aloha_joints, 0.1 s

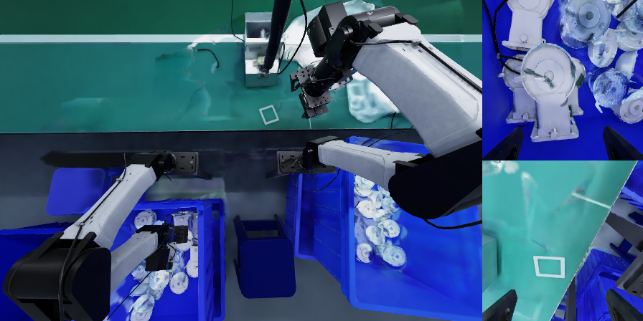R joints 15 64 50 -69 -1 86, 176 -200 507, 10 4 -99, -94 -32 -10, 90. L joints 178 135 36 25 9 -7, -293 285 216, -26 16 -95, -3 98 17, 81. Camera -90 -5 961, 17 -1 -98, -1 -100 1
[3.102, 2.362, 0.633, 0.437, 0.151, -0.117, 0.86, 0.261, 1.125, 0.866, -1.212, -0.014, 1.502, 0.96]

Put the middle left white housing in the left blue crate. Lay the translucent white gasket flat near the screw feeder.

[3.097, 2.181, 0.587, 0.285, 0.151, -0.128, 0.86, 0.261, 1.125, 0.866, -1.212, -0.014, 1.502, 0.96]
